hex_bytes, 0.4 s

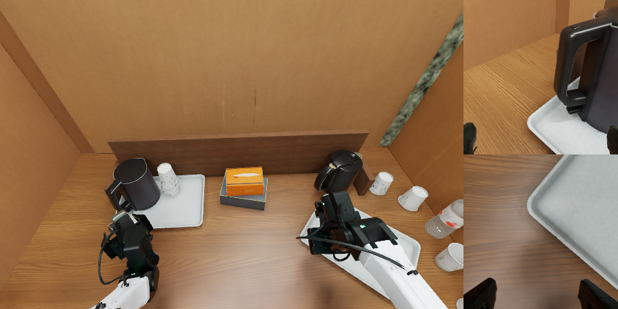R 253 667 268, 0 95 32, 100 -1 3, 54. L -367 668 324, -71 23 66, 69 4 72, 87. Camera 820, -1 73 69, 100 2 0

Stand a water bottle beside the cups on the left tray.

8008008008008008006307C959879481E7F17EA000
